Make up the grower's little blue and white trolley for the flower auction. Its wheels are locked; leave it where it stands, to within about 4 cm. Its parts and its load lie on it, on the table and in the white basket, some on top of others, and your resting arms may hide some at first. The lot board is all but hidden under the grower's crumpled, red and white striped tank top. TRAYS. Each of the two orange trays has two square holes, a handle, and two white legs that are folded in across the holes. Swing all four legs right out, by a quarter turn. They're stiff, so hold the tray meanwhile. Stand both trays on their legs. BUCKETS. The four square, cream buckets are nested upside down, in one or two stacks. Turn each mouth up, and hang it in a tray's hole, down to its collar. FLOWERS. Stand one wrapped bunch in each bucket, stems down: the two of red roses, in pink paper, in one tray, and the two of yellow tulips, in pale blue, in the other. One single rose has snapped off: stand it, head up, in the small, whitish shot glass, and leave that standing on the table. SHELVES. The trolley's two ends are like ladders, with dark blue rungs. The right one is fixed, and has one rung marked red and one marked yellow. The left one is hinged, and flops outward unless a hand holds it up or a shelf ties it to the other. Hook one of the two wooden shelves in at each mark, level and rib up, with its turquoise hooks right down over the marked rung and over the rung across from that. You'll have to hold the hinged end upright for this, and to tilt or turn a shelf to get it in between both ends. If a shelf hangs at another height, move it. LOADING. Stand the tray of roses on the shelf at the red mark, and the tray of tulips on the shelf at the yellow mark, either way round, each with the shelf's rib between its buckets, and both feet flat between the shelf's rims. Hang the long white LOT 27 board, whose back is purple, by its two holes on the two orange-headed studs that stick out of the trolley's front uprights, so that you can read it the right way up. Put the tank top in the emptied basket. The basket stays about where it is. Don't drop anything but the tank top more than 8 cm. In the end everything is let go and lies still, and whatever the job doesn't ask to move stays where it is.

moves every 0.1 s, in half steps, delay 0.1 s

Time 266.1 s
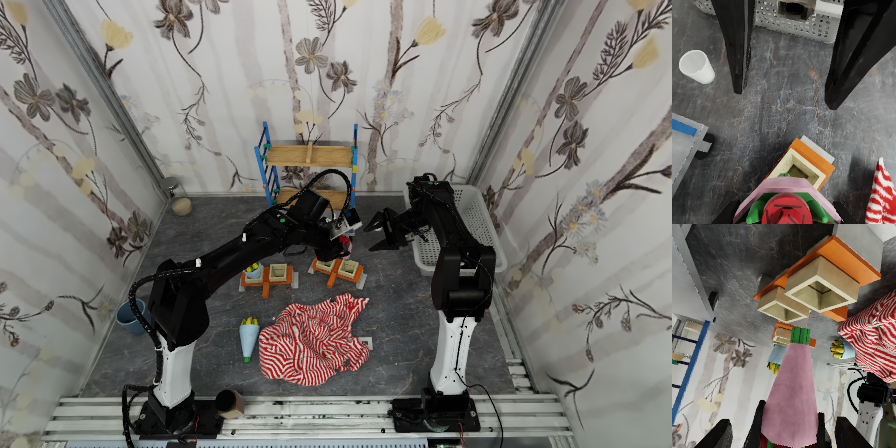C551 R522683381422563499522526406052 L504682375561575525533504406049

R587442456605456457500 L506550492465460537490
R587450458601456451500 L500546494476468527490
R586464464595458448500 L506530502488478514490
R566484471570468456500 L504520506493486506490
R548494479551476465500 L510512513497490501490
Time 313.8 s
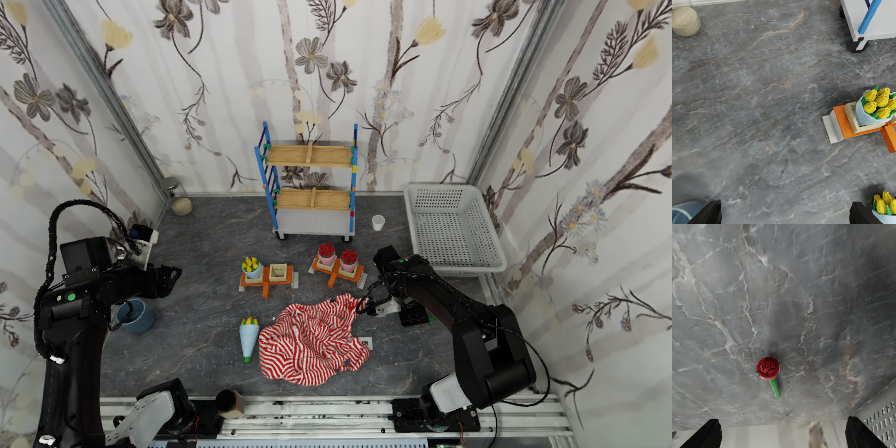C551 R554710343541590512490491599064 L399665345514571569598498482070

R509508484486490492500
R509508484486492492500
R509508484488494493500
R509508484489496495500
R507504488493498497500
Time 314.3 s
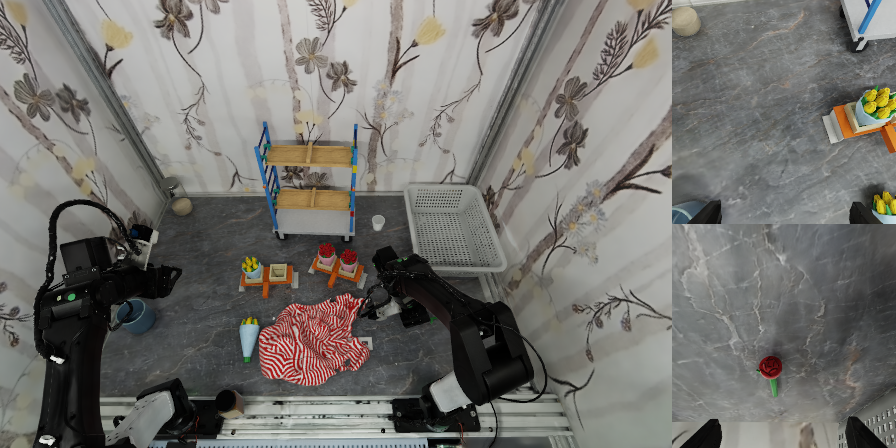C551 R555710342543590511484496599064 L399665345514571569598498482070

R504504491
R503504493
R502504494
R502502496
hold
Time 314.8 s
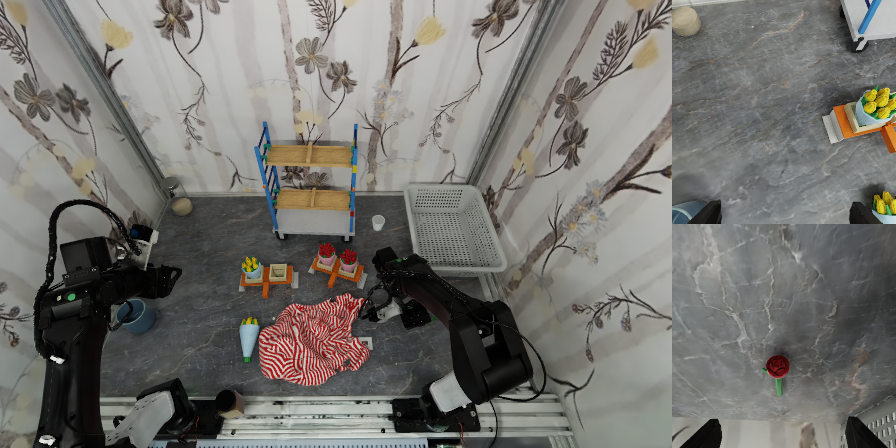C551 R555710341544590509483499599064 L399665345514571569598498482070

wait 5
R506514507504500502500
R511528515507498503500
R520546519507498503500
R525554523510498502500
R523554523508498501500
R519550521506496500500
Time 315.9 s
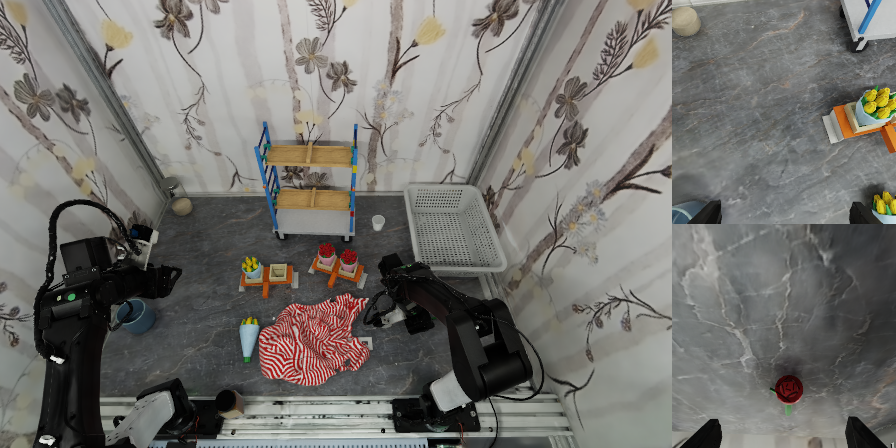C551 R559718340544590507484500599064 L399665345514571569598498482070

R512538522506496502500
R509528521506498502500
R504518517506498502500
R502514512
R501508509
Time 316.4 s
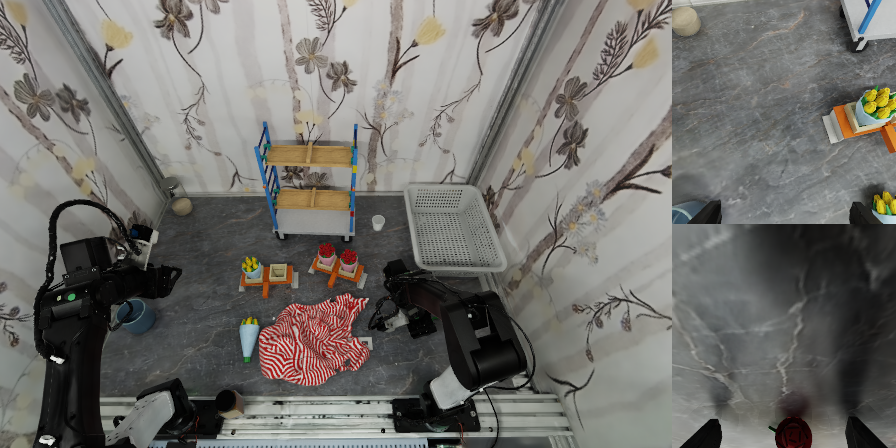C551 R562725340544589507483500599064 L399665345514571569598498482070

R501506509
R500502511
R500502511
R501502509
R501502509
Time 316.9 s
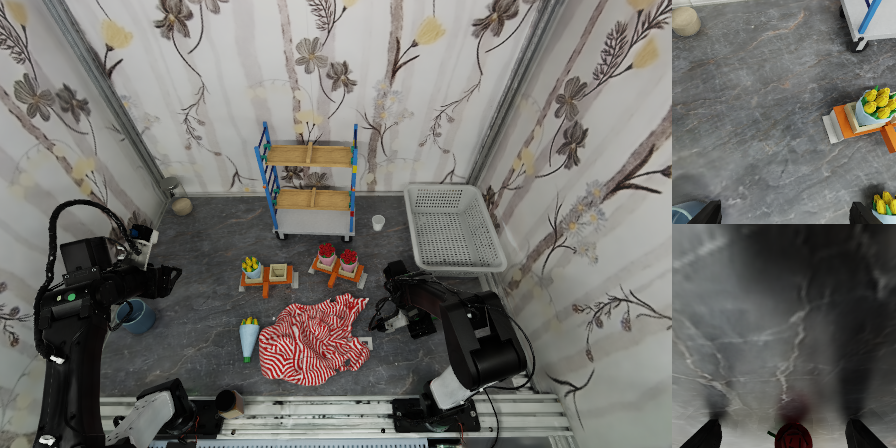C551 R562725340544589508483500599064 L399665345514571569598498482070

R500502506
R498502506
hold
hold
hold
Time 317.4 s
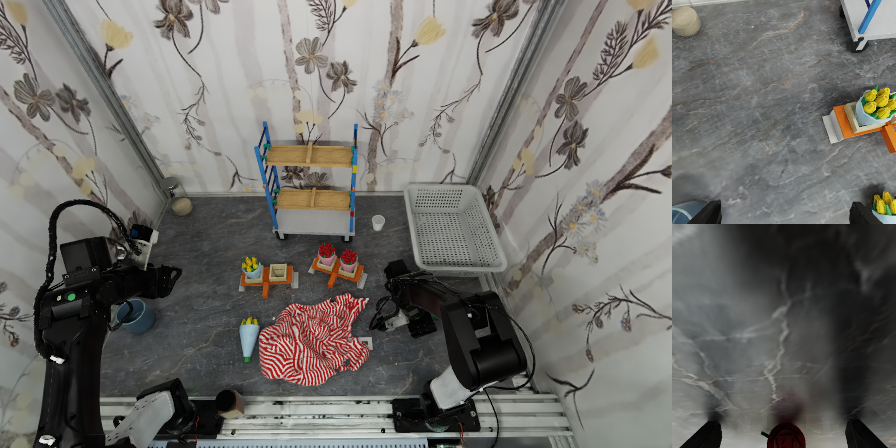C551 R562725341544589509483498598064 L399665345514571569598498482070

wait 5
R497502501500500500460
R497502501498500499460
R498502499497500501462
R499502497497500501483
R500502496497500501491
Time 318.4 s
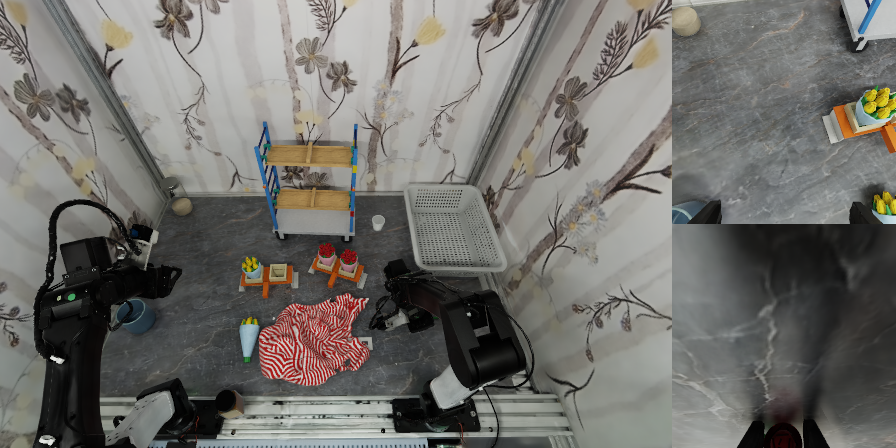C551 R562725342544589510482498598018 L399665345514571569598498482070

R500502496497500501492
R500500496497500501492
R500500496
R500500496
R501500492
R501498487494500500490
R503480482492502499490
R504460474488502497490
R500422485496508500490
R494388504509514504490
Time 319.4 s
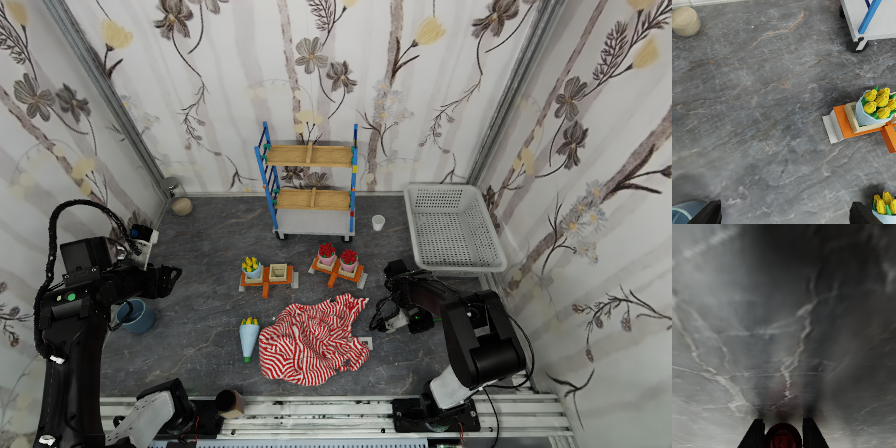C551 R562724339544590505482503598017 L399665345514571569598498482070

R484360532530530510490
R478354543543544516490
R472338542553558524490
R468324541561566532490
R461326562569570542490
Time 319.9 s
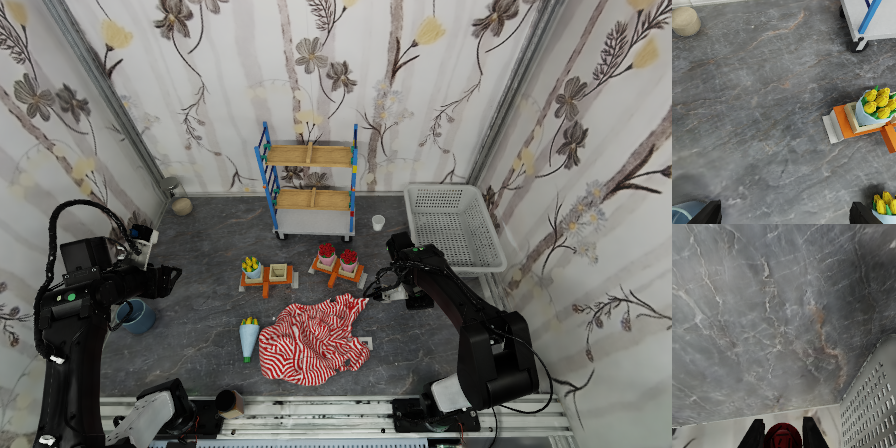C551 R558700349536592517503481598017 L399665345514571569598498482070

R456340581577570549490
R448394621575568555490
R444434656575566559490
R440462685574566563490
R441466699576564568490
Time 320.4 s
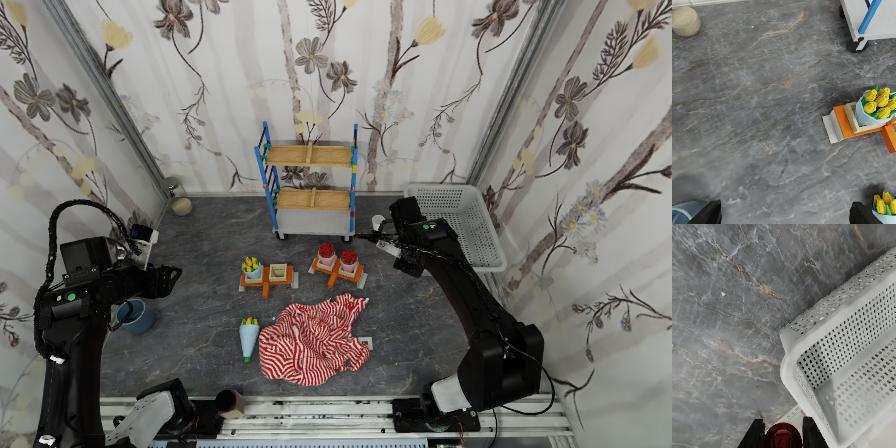C551 R550681367523589540547454575017 L399665345514571569598498482070

R446448703580564574490
R449428706584562578490
R453416708587560584490
R453410708587558588490
R460414702585554592490
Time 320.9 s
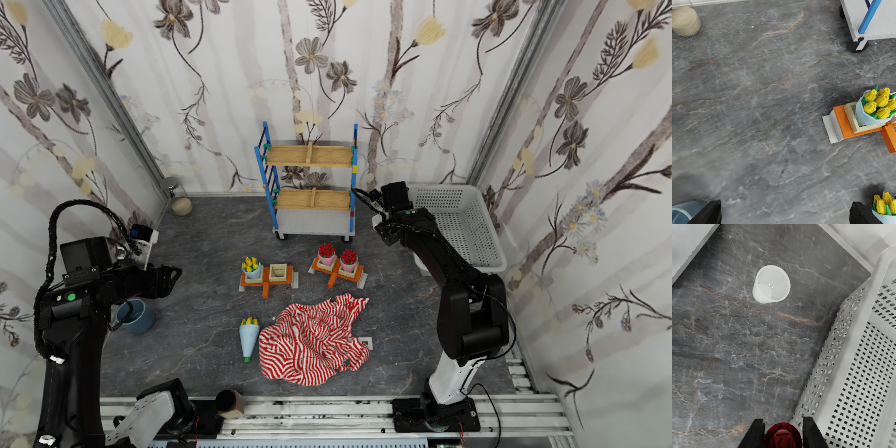C551 R542686399510579561585461536017 L399665345514571569598498482070

R466412696584550595490
R475422654572540577490
R482428616560530559490
R487442573549518540490
R490458550539512525490
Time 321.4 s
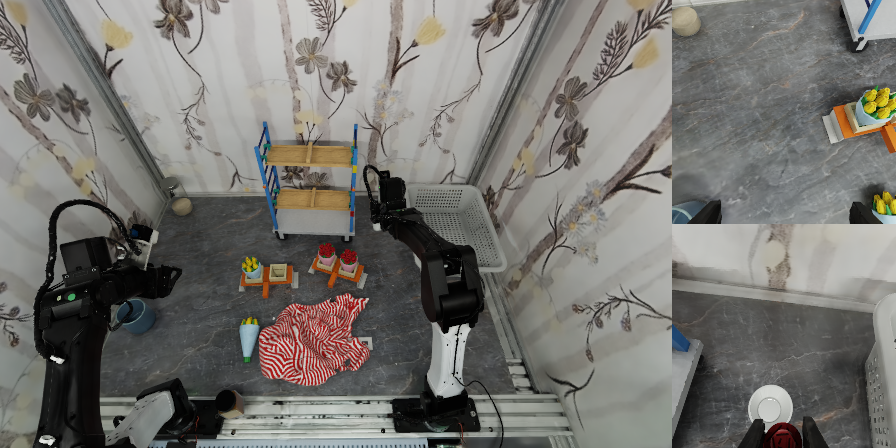C551 R538692424502563577600492504017 L399665345514571569598498482070

R495478533530508517490
R498504521520506510490
R499492519518506508490
R499470519520506508490
R499462517518506508490
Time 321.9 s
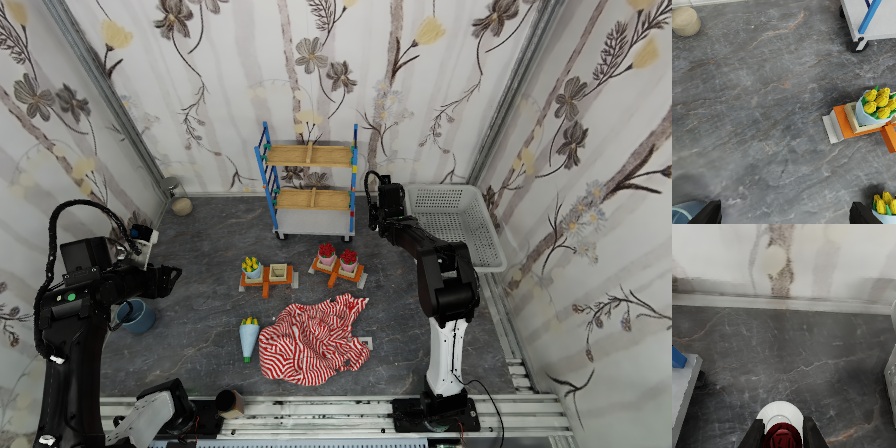C551 R537698427500560580600497502018 L399665345514571569598498482070

R499452519521506507490
R499450519521504507490
R499452519521504507490
R498456516519504506490
R499460513516504504490
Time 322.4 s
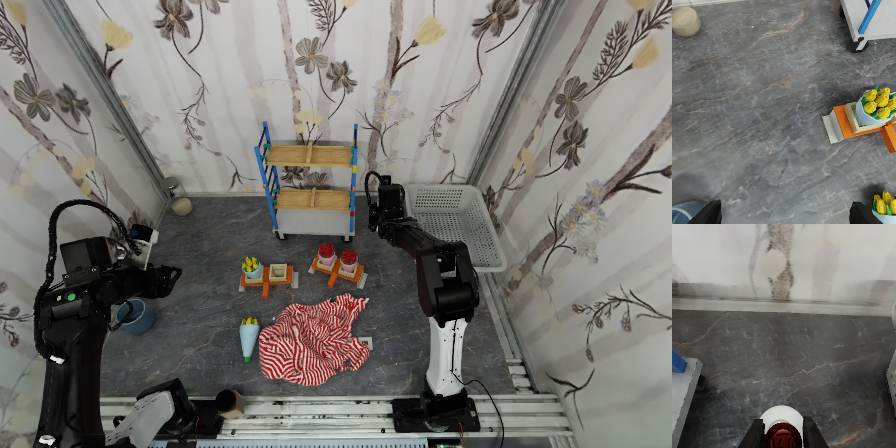C551 R537697427500557582600498501018 L399665345514571569598498482070

R499468508512502503490
R500474504508502501490
R499480502
R501486498
R501488498
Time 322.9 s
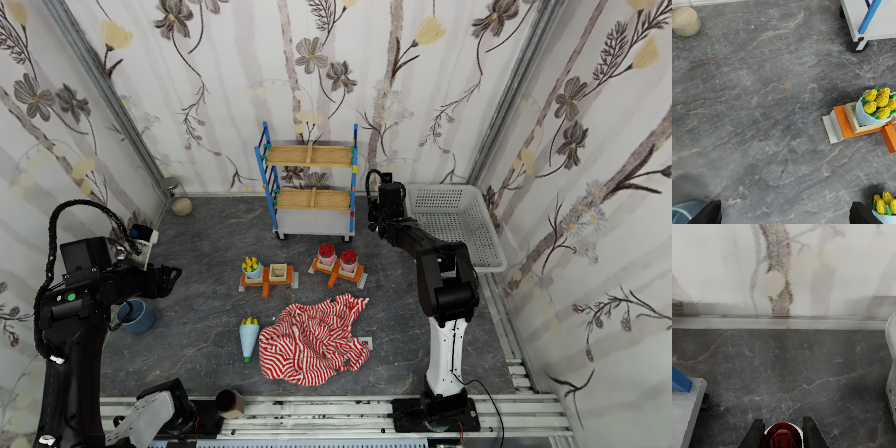C551 R537694429500553585600500500018 L399665345514571569598498482070

R501488498
R501488498
R501490498
R501492498
hold
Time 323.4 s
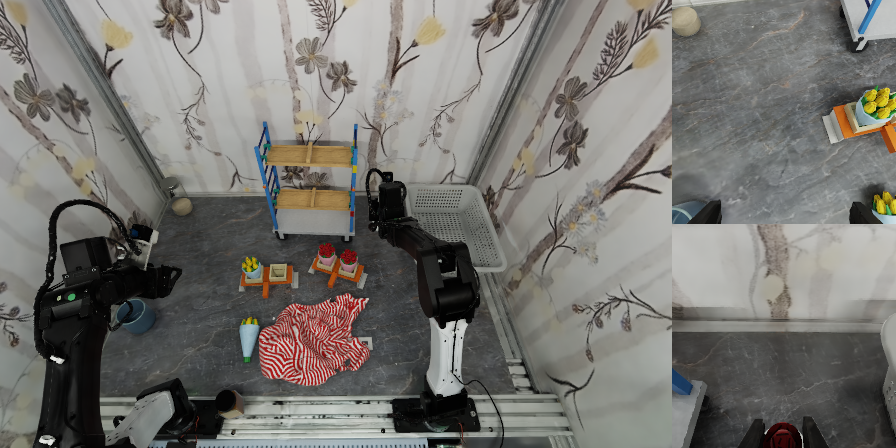C551 R537693429501552585600500499018 L399665345514571569598498482070

hold
R500504500
R498504499
R498504499
R500504500
R500504500
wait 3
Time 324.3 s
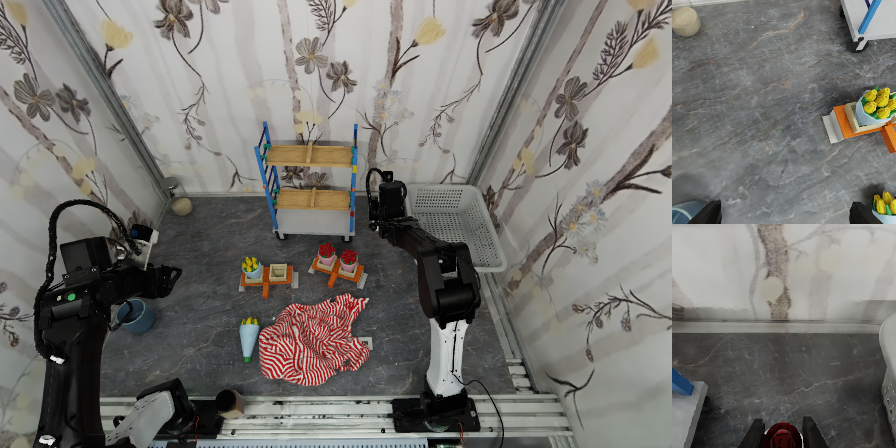C551 R537693429501552585600500499018 L399665345514571569598498482070

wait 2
R498506504
R500510506502500501490
R500524506
R500536506
R498550506504500502490
R498568506
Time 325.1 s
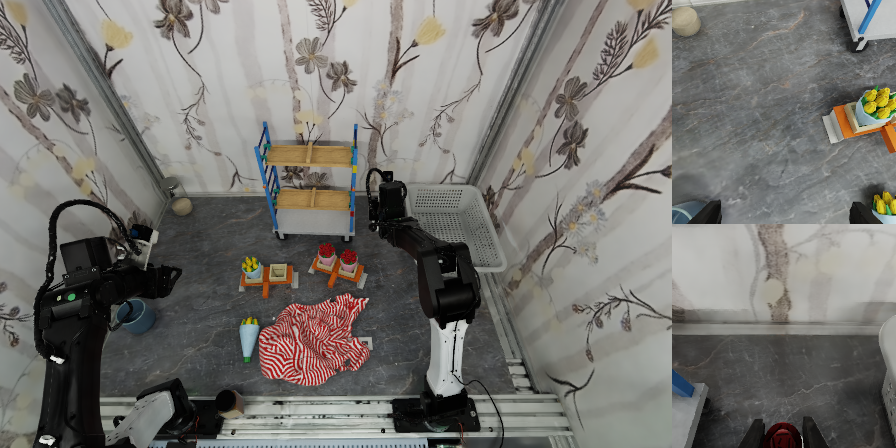C551 R537693429500551586600500499018 L399665345514571569598498482070

R498582506
R500590506
R501582503496500498490
R499570502
R499550502498500499490
